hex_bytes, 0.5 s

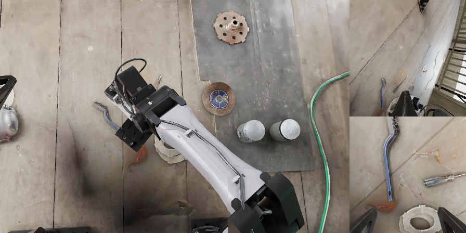R 14 706 112, -12 99 4, 63 5 78, 91. L -262 582 177, 44 59 68, 32 -81 49, 0. Camera 767, 14 97 19, 99 -15 0

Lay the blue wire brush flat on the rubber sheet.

94A6F18A28027EF7D60078008037FE800800800FFF
